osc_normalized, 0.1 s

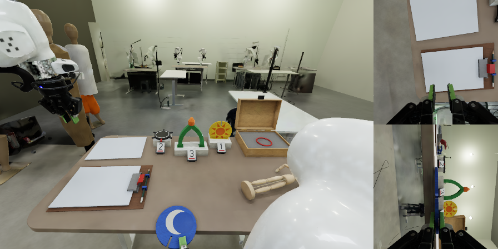R 160 12 4, 98 18 0, 0 0 100, 6. L 415 440 304, 18 0 -98, 2 -100 0, 22. Camera -87 5 555, 89 0 -46, 1 -100 1

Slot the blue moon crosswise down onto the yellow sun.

[-0.013, -0.008, 0.100, -0.003, 0.005, 0.008, 1.00, 0.039, -0.131, -0.006, -0.048, 0.071, -0.159, 0.44]
